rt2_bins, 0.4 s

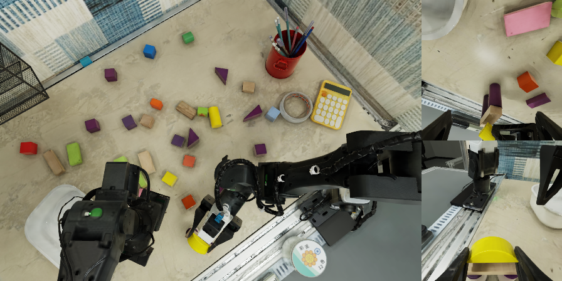R 117 50 101, -29 92 -27, 95 30 -1, 52. L 200 117 120, -18 -12 -98, 61 -79 -1, 91. Camera 151 1 762, 22 -15 -96, -57 -82 0

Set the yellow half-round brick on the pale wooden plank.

0 128 128 128 128 128 128 123 128 128 128 128 128 128 0
